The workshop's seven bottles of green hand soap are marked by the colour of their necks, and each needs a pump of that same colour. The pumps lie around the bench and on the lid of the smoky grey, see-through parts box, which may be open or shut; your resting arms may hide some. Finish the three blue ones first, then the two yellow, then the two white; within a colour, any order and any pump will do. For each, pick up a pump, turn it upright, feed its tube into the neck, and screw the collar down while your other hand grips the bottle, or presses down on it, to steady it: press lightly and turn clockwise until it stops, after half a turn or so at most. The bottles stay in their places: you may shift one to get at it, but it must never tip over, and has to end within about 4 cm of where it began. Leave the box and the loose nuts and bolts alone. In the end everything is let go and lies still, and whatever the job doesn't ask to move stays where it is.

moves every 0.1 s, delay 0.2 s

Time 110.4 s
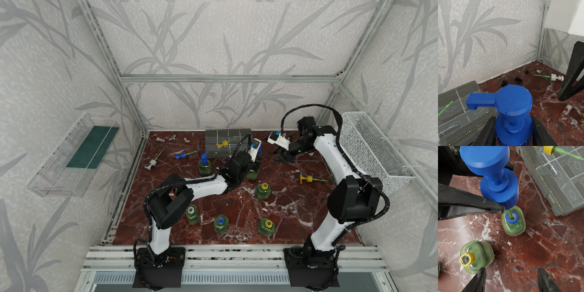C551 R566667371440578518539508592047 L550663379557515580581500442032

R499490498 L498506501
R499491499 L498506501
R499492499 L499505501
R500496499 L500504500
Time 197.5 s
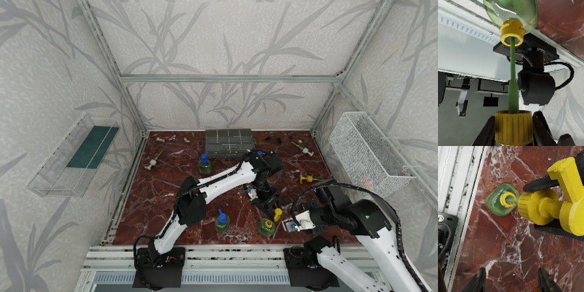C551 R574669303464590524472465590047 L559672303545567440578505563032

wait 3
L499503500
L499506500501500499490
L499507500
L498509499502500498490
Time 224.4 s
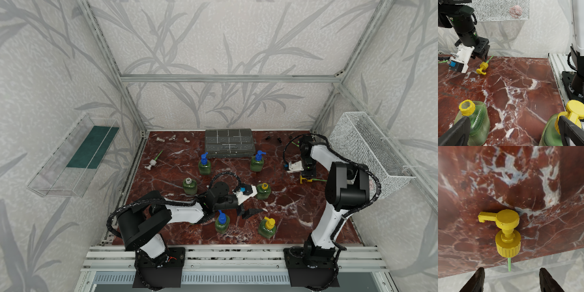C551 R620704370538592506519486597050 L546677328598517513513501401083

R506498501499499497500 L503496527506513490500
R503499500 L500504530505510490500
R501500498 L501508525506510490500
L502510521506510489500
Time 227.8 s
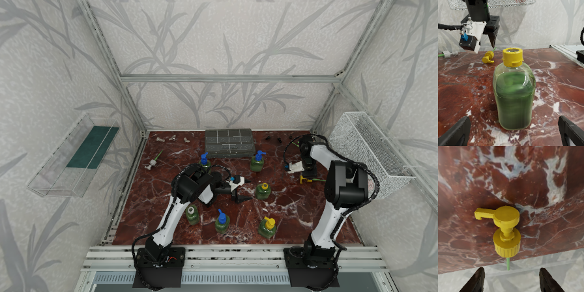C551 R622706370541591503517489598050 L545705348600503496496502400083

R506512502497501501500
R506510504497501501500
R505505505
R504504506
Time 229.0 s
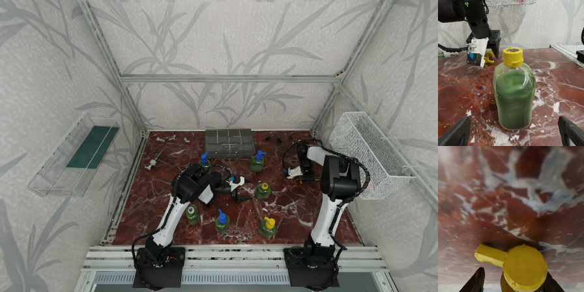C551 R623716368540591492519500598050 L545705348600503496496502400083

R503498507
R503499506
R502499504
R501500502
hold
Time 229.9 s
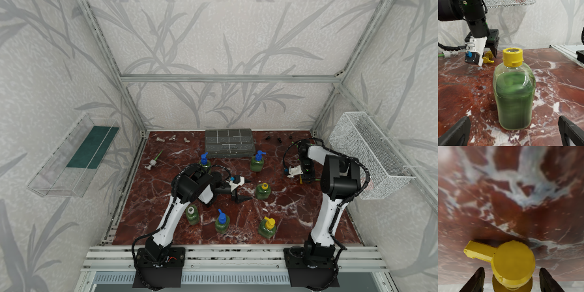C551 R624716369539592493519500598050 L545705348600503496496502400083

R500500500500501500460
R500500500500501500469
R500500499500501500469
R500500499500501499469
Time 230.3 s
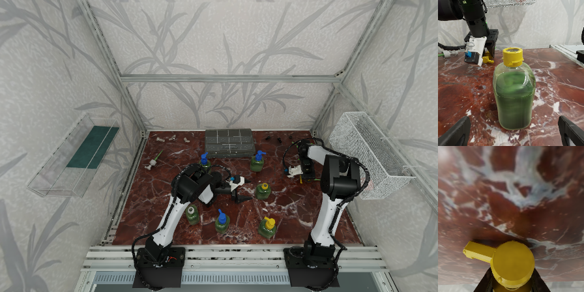C551 R624716370539592493519499598031 L545705348600503496496502400083

hold
R495487494498501501490
R489474489495501503490
R481459487496501508490
R474448486498501512490
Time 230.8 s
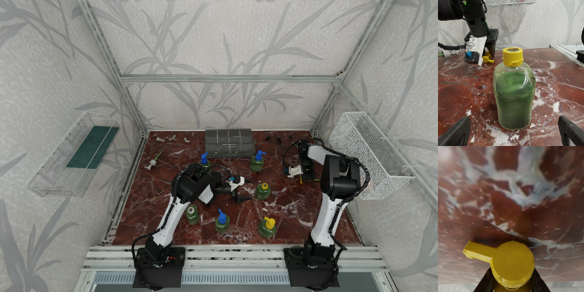C551 R624715369538592491520502598031 L545705348600503496496502400083

R466439487503501518490
R459433490508502522490
R454438488509502525490
R450447485508502527490
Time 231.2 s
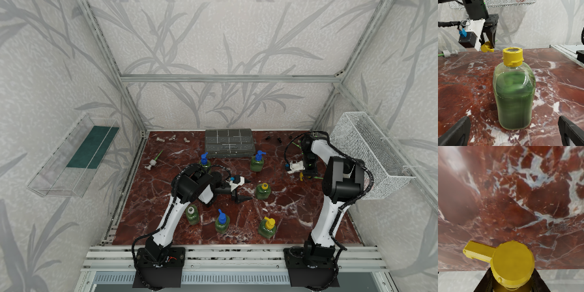C551 R618700367525596491521503598031 L545705348600503496496502400083

R449457482507501528490
R448462483507501529490
R448461487509502530490
R448461489511502530490
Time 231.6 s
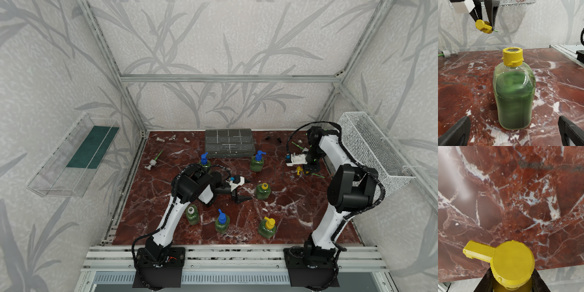C551 R607687364502600498523501597031 L545705348600503496496502400083

R448460490511502530490
R448461490511502530490
R449462490510501531490
R449463490510501531490
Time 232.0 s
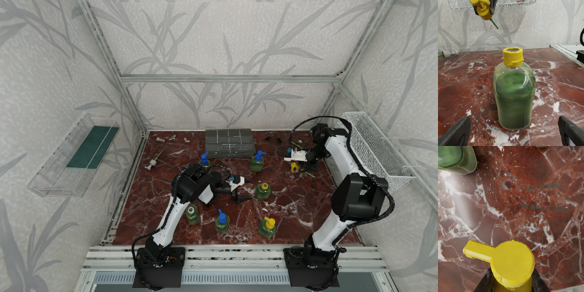C551 R596678362479598508525498597031 L545705348600503496496502400083

R449462489510500532490
R448461488510500532490
R449459488511499533490
R449458489512499533490
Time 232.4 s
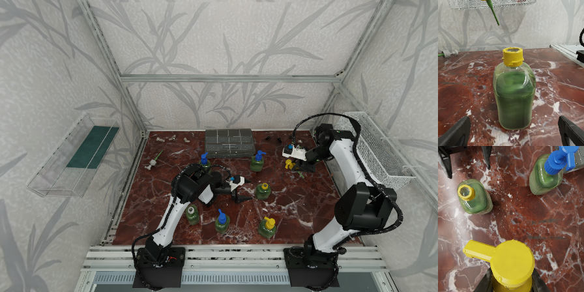C551 R584669359452587515528499596031 L545705348600503496496502400083

R451457490512498533490
R453457490512498533490
R455456491512497533490
R457457490512497534490
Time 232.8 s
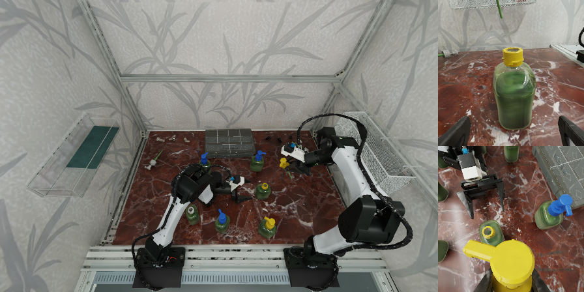C551 R572661355432570522530499596031 L545705348600503496496502400083

R460461490513495532490
R464466488513494530490
R471479490512494525490
R478490492511495520490
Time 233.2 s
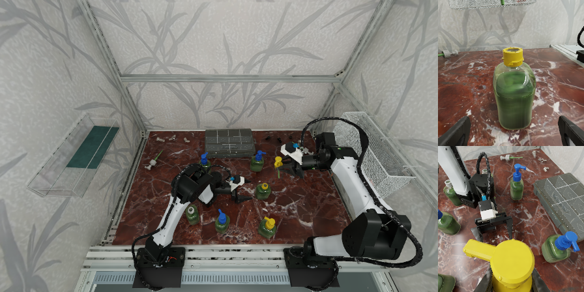C551 R564656352418551525530501595031 L545705348600503496496502400083

R485500495510496514490
R489502498510496510490
R491501499510496507490
R492498499509496506490
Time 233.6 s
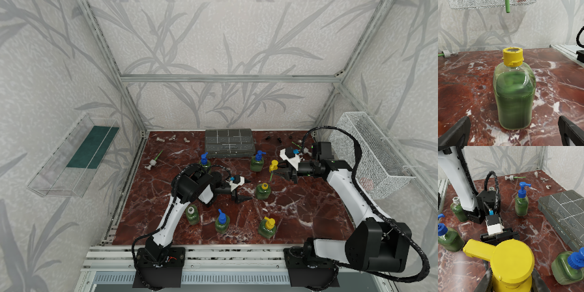C551 R559660350411537527530503595031 L545705348600503496496502400083

R492498496507496505490
R492497494505496505490
R492498492504496505490
R493498491503496505490
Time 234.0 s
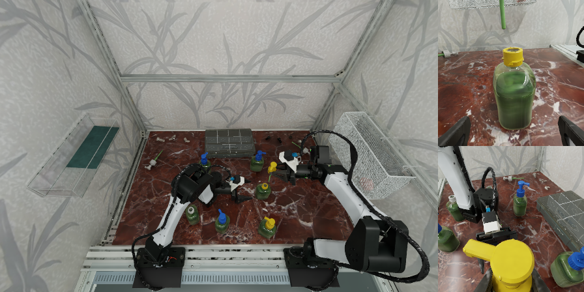C551 R559663350411536528530501595031 L545705348600503496496502400083

R493498491503496505490
R493497491503496505490
R493495492504496505490
R493492493504496505490
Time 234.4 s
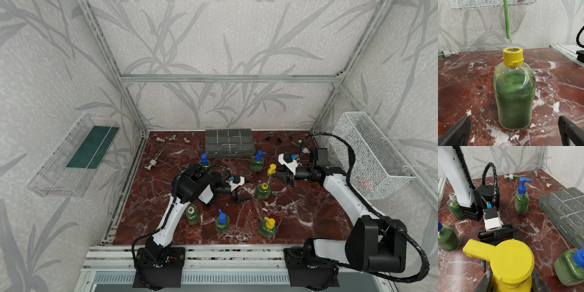C551 R559665349411536527530503595031 L545705348600503496496502400083

R493490494505496505490
R493489494505496505490
R493489494505496505490
R493490494504496505490
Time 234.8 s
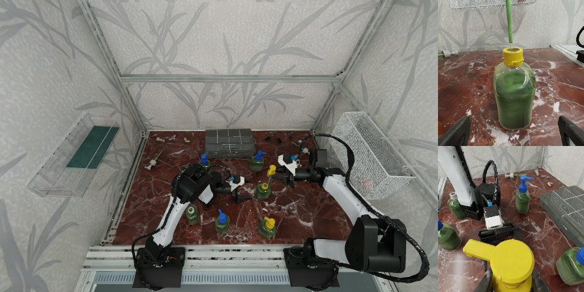C551 R559666349411536527530503595031 L545705348600503496496502400083

R494490495504496504490
R496492497503497503490
R498495498
R499498499
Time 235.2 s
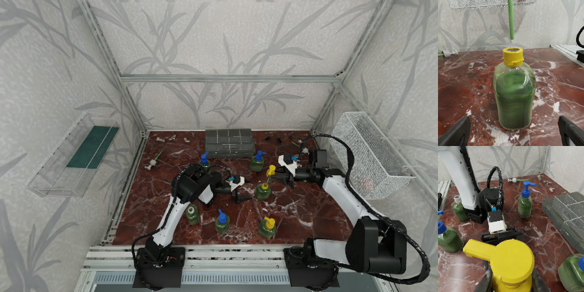C551 R557664348409532525527502596031 L545705348600503496496502400083

hold
hold
hold
R501502500
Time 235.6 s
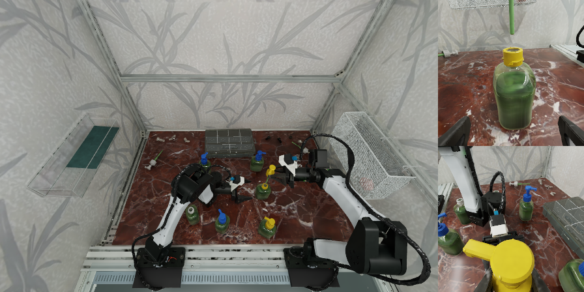C551 R557663348408531524526501597031 L545705348600503496496502400083

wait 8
R501504502499501499490
R502506503498501499490
R502509504497501499490
R501512505495501499490
R501511505495501499490
R501511505495501499490
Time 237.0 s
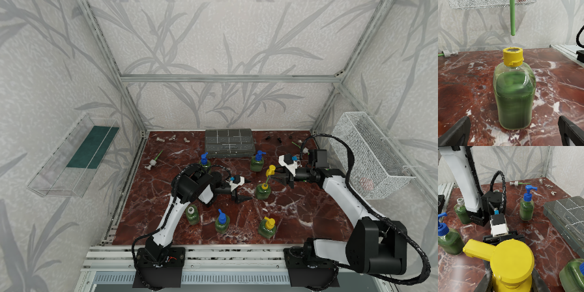C551 R557664348408531524526502597031 L545705348600503496496502400083

R501511505496501499490
R501509505496501499490
R501510505496501499490
R501511506496501499490
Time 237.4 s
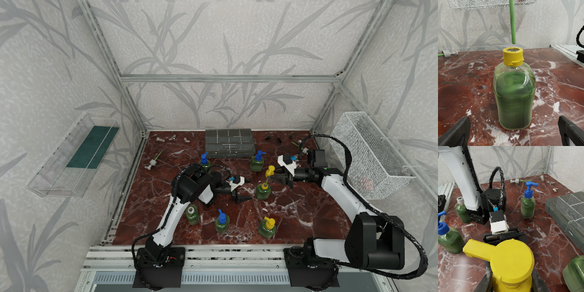C551 R557667348408532523526506596031 L545705348600503496496502400083

R501510505496501499490
R501511506496501499490
R501510506496501499490
R501509505496501499490
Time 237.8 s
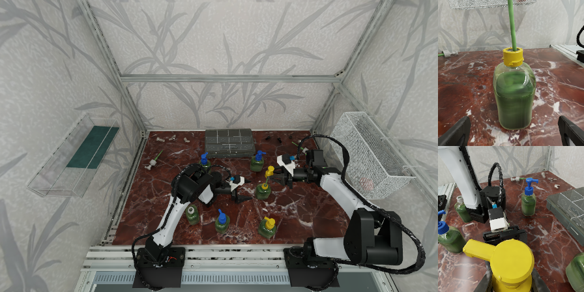C551 R557668349408532522526509596031 L545705348600503496496502400083

R501507505
R501504504
R501504504
R501503504
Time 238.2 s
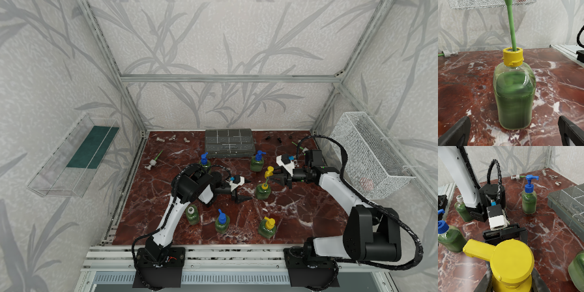C551 R557670349408533521526511596031 L545705348600503496496502400083

R502503504
R501503504
R501501503
R500499502
R501498502
R500497502
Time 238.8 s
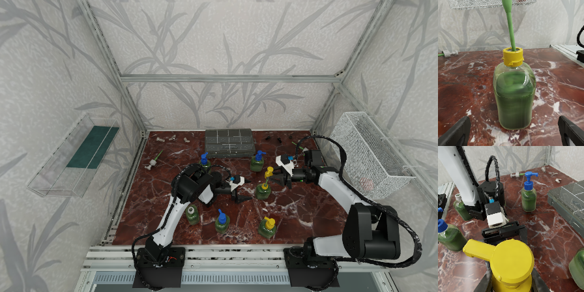C551 R557671350408534521526512596032 L545705348600503496496502400083

R500497502
R500498501
hold
hold
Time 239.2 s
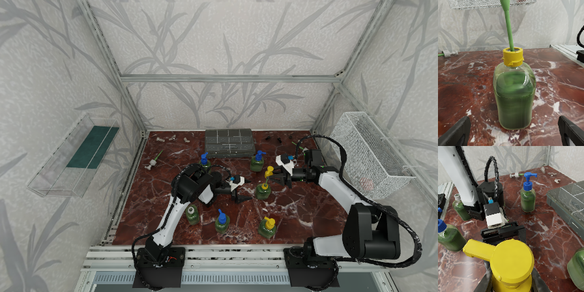C551 R557671350408534521526511596032 L545705348600503496496502400083

hold
R500503499501500500490
R499506498503500500490
R499507497504500500490
R500510495504500500490
R500510495505500499490
R500508495506500499490
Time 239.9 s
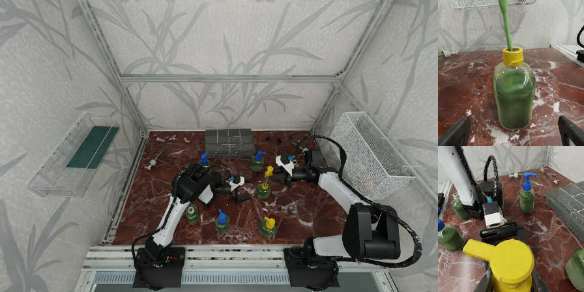C551 R557672350408534522526510596032 L545705348600503496496502400083

R499508495507500499490
R500508494508500499490
R500506495508500499490
R500506496507500499490 L502500500
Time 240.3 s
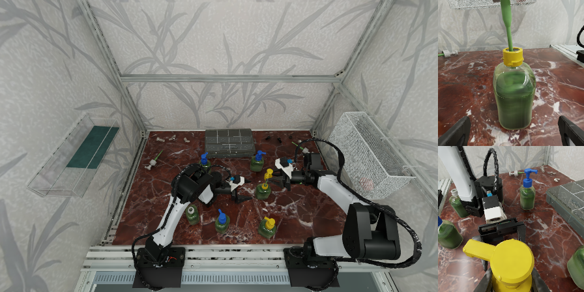C551 R557676349409534523527507596032 L545705348600503496496502400083

R500507496507500499490 L505500500
R500507496506500499490 L507500500
R500508496505500499490 L508502499
R500507497505500499490 L509503499
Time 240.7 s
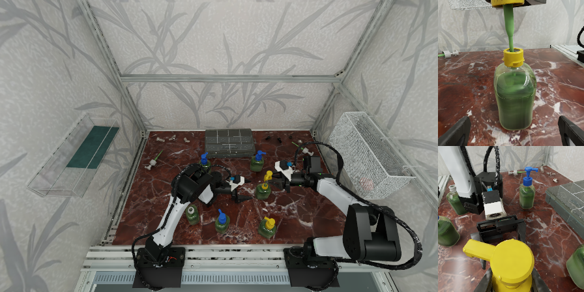C551 R557678348409533524527505596032 L546704349600502496496502400083

R500508497504500499490 L509505497
R500510497504500499490 L510504497499501500500
R499511498503500499490 L510504497
R499512498 L510503497
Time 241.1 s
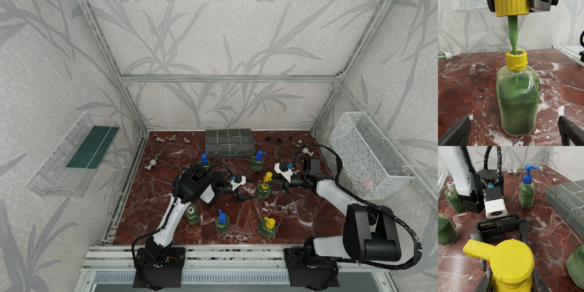C551 R557679348409533525527502596032 L548705349600502497496503400083

R499513498 L510503497
R500514498 L510502497
R500514498 L510503497
R500514498 L510504497
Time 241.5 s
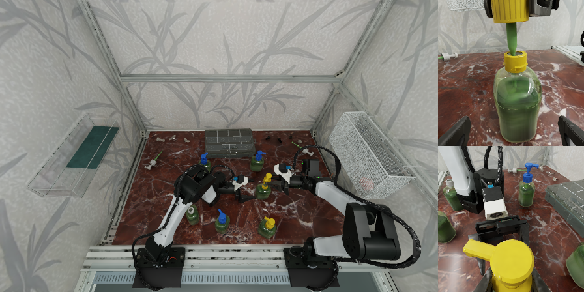C551 R557682348409533525527501596032 L550705349600502496496503400083

R500514498 L510504497
R500513498 L510504498498500500500
R500514498 L510504498
R500514498 L510504498
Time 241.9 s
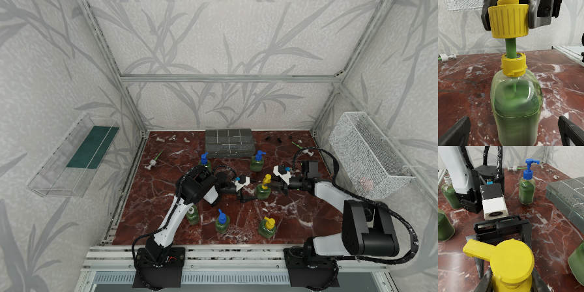C551 R557684348409533525527502596032 L553705348600502496496503400083

R500514497 L509503497
R500513498 L510502497
R500513498 L510503497
R500513498 L510503498
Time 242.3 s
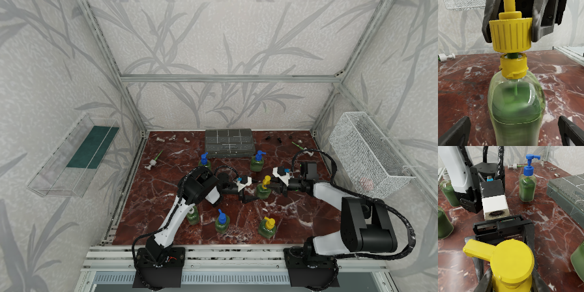C551 R557687348409533525527502596032 L555706348600501496496503400083

R500513497 L510504498499500500500
R500513498 L510504497
R500513497 L510504497
R500510497 L507502497
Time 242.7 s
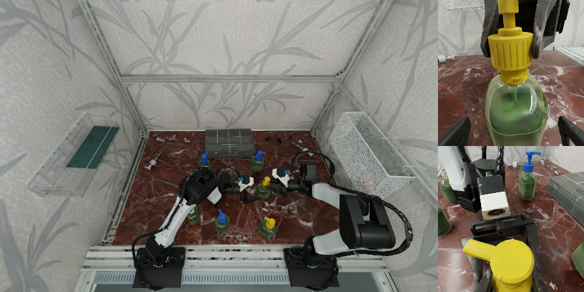C551 R557690348409533525527502596032 L557706349600501496496503400083

R500508497 L505501498
R500506497 L503502498
R500505497 L503501498
R500506497 L503501498
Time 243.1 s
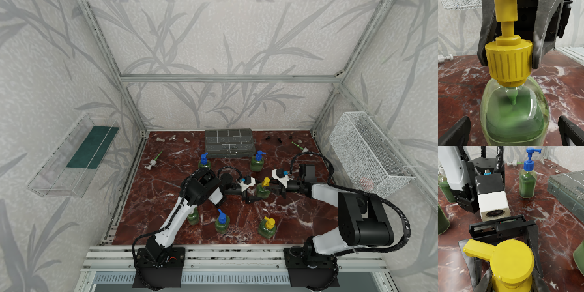C551 R557691349409533525527501596032 L558706348600501496496503400083

R500506497 L503501498
R500505497 L502501498
R500503498
R500502498
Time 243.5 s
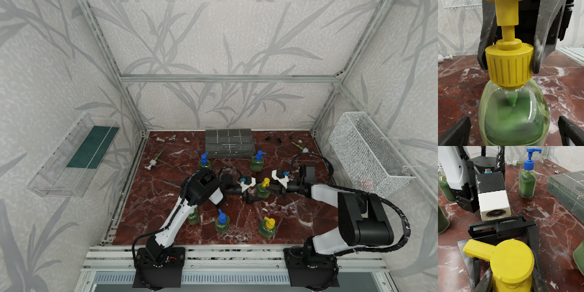C551 R557692348409533526527500596032 L559707348600501496496502400083

R500502498
R500502498
R500502498
R500502498
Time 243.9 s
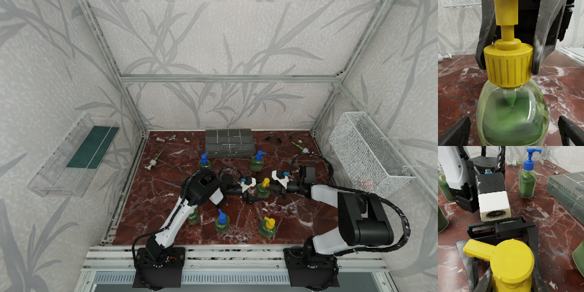C551 R557692348409533526527499596032 L559707348600501496496502400083

R500502498
R500502498
R500502498
R500502498
R500500500500500500490
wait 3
R500500500500500500529
R500500500500500500529
R500500500500500500526
R500496503
R499494503
R499494503
